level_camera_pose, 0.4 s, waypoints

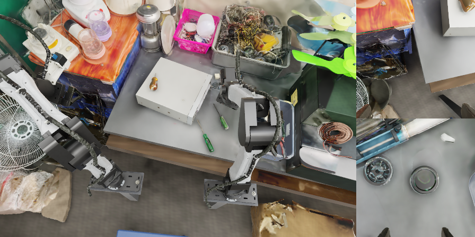R 262 832 536, 29 89 36, 86 -8 -51, 51. L -368 603 427, 26 82 51, 90 -2 -42, 92. Camera 884, 2 88 47, 100 -2 0
R565708384529589536586492449051 L408651357526582551590498458092

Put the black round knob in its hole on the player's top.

R572705391538582544577499436053 L408651357526582551590498457093
